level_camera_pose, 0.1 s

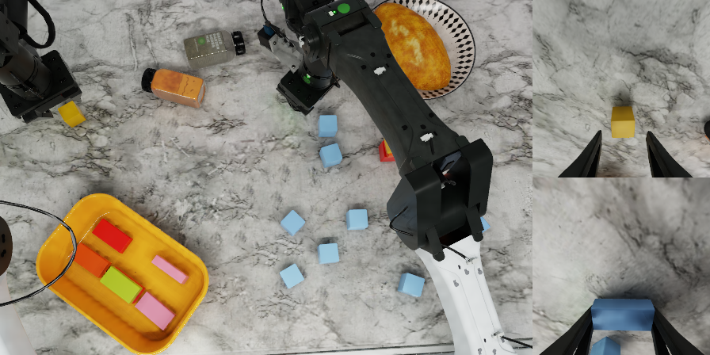R 69 734 345, -10 99 8, 67 0 74, 58. L -342 697 308, 1 100 6, 85 -4 52, 49. Camera 749, 0 97 25, 100 0 0
R517683336490599508567500574058 L414674327501600506585496552049

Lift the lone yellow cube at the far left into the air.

R521668334489598518576497565017
